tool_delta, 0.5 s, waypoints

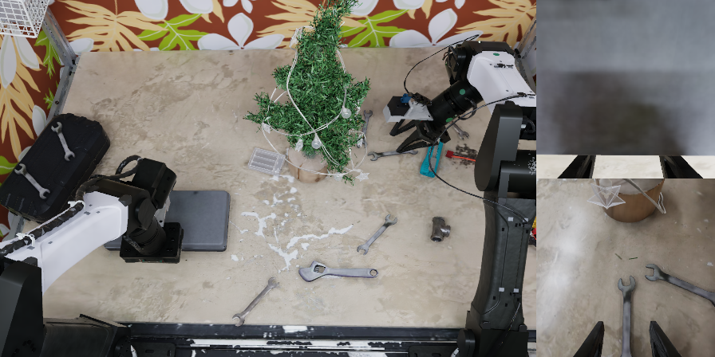R 242 803 557, -63 77 -10, -15 1 99, 40. L -242 829 318, 0 100 5, 100 0 -3, 53. Camera 853, -4 86 51, 100 4 0

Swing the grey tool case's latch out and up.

R500500500500500500499 L505495496501532502510
